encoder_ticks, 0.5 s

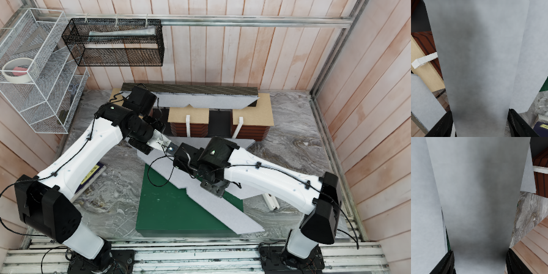R joints 62 97 93 -87 24 5, 200 -80 200, 34 -21 -92, 76 -51 40, 59. L joints -25 93 89 -62 2 98, 341 138 205, 34 -20 -92, -76 52 -39, 59. Camera -123 -11 898, 56 -2 -83, -2 -100 1
2756,3149,3102,1059,2321,2101,59,1766,3107,3055,1339,2076,3165,59

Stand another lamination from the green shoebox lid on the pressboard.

2637,3150,3017,1483,2596,1650,48,1826,3042,2860,1822,2041,3056,49
